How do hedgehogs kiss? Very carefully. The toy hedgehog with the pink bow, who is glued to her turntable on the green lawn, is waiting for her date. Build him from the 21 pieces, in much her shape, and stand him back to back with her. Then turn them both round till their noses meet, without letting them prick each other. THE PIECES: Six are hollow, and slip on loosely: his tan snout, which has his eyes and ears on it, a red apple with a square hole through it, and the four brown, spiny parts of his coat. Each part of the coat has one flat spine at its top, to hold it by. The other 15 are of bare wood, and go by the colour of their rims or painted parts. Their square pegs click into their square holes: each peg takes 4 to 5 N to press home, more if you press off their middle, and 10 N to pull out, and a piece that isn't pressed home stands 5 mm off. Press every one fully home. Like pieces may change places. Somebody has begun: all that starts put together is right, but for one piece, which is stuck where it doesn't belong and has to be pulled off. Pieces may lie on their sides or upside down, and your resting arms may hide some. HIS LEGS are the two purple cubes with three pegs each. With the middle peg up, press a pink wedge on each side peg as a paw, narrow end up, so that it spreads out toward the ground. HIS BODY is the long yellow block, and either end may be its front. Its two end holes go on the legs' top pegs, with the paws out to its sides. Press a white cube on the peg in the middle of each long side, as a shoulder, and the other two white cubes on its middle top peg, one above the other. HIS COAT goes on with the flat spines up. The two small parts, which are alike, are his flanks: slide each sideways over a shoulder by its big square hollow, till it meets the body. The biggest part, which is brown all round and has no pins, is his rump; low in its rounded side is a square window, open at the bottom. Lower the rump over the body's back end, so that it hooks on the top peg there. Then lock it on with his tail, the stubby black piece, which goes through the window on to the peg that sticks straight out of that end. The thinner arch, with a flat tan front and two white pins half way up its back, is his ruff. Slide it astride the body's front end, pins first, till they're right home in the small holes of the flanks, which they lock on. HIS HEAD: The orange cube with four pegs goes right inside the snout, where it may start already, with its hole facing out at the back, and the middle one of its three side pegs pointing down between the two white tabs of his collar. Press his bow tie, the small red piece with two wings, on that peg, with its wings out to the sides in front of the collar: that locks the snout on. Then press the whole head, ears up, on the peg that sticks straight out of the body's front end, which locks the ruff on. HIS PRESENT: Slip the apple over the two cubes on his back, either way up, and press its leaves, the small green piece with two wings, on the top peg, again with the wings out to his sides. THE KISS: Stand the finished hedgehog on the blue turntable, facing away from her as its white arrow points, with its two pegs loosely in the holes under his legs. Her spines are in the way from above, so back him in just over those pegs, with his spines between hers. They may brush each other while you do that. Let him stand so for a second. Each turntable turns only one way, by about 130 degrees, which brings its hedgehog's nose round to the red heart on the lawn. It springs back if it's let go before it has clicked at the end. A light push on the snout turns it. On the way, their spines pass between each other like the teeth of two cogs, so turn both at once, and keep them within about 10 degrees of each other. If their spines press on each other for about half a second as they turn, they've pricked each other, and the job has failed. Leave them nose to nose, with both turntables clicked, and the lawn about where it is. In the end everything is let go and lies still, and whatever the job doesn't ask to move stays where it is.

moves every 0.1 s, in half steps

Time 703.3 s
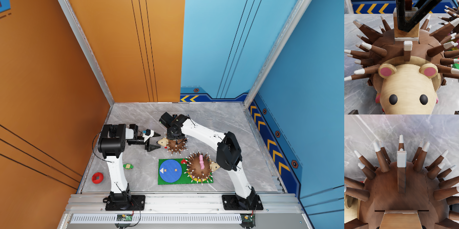C549 R503695371498594535600500505031 L478707369598517505505502400085

L487496494
L493496493
L495496497
L496496501
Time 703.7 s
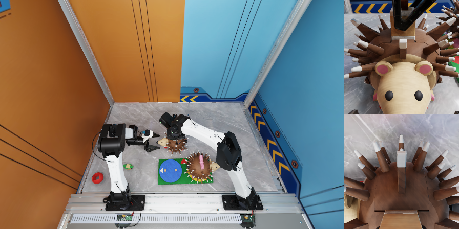C549 R503695371498594535600500505031 L477707368598517504504501400085

L494496503
L494496503
L494496503
L494498503
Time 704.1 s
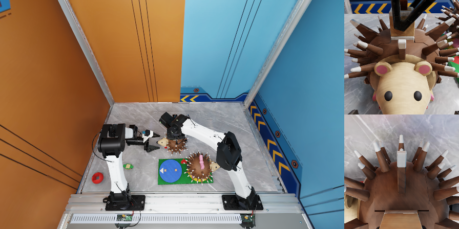C549 R503695371498594535600500505031 L477707368598517504504501400085

L495498505
L496498503
L498498502
L498496502
L498496502
R500500500500500500526 L498498502
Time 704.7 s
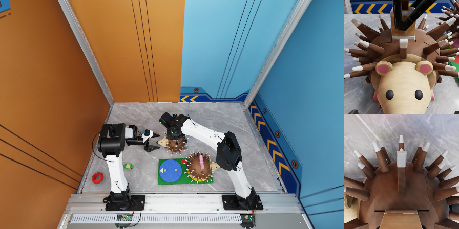C549 R503695371498594534600500505032 L477707368598517504504501400085

R500500500500500500526 L498498502
R500500500500500500522 L498498502
R512486513508502497500 L498498502
R518484516507504495500 L498496502
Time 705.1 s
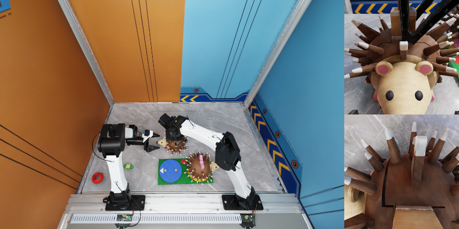C549 R500697369495595531600503507055 L477707368598517504504501400085

R518484516507504495500 L498496502
R517464506508504497500 L476496487492496513500
R516444498508504497500 L454494472486492528500
R517424492508504497500 L434490460482490543500
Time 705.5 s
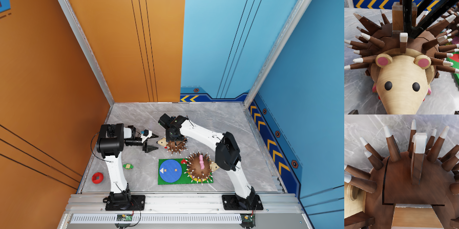C549 R500697368496595529600502508055 L473708367597522506507497400085

R515404488510504499500 L427484451481490551500
R514412498512506500500 L428486445479492555500
R519428506512506500500 L427496439474492558500
R518440512512506500500 L427502435470492559500
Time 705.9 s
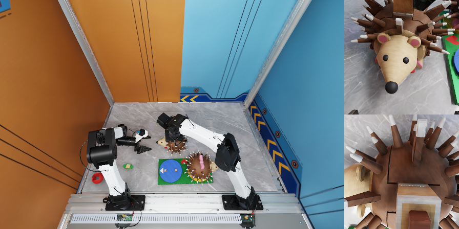C549 R500692365498596528600500509055 L462704362589544511515494401085

R518442514514506502500 L422502434468490559500
R514442516514506502500 L422500432465488557500
R514444516514506502500 L420500430465488557500
R515444518514506502500 L420500428465488557500
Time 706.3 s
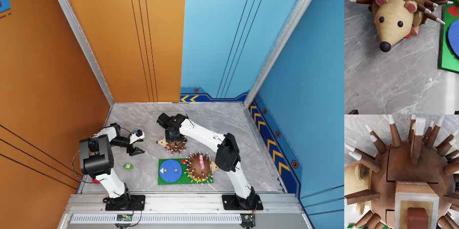C549 R500692365498596528600500509055 L451702356575566511524488404085

R515444518515506504500 L418498428466488559500
R513446518515506504500 L416494431466486559500
R513446518515506504500 L414490433468486559500
R515448518514506502500 L411486435470486559500
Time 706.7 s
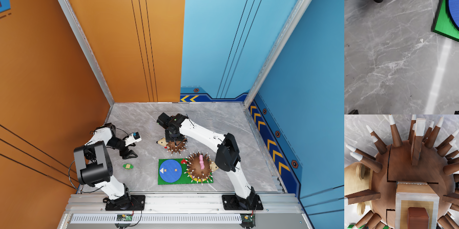C549 R500692365498596528600500509055 L441702348556583505534482408085

R514448516514506502500 L409484438470486561500
R514446516514506502500 L407482438470486561500
R515448518514506502500 L407480438472486560500
R515446518514506502500 L405478436472486560505
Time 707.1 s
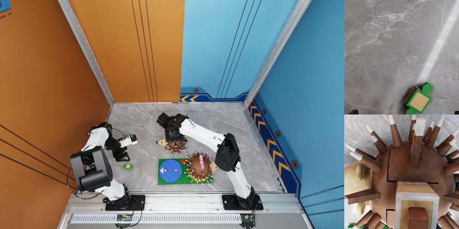C549 R500692365498596528600500509055 L431701342536593498543481412085

R515446518515506504500 L405474436472486560505
R515446518515506504500 L405472436472486562500
R515448518515506504500 L403470436474484562500
R516448516514506502500 L403470436474484562500
